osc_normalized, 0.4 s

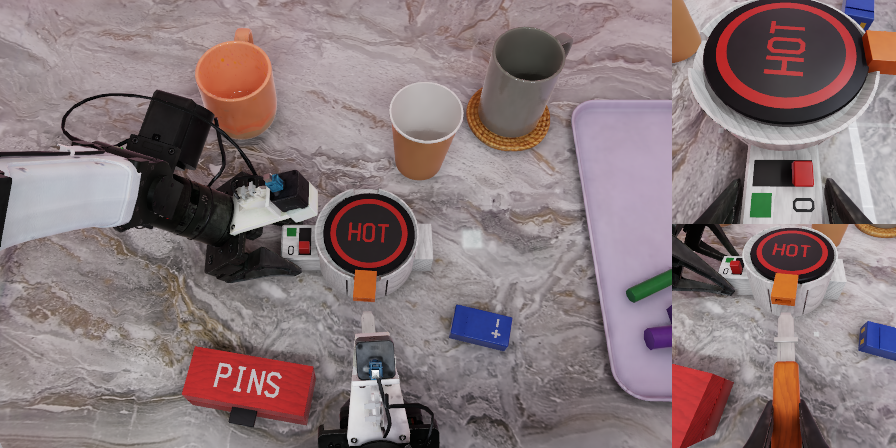R 139 -18 63, 78 3 -63, 6 -100 2, 17. L 317 74 25, 0 -74 -67, -100 0 1, 58. Camera -5 1 723, 45 2 -89, 1 -100 -2

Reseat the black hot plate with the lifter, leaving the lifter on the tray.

[0.018, -0.041, 0.076, -0.003, 0.061, -0.041, 1.00, -0.003, 0.001, -0.002, 0.000, 0.000, 0.000, 0.67]
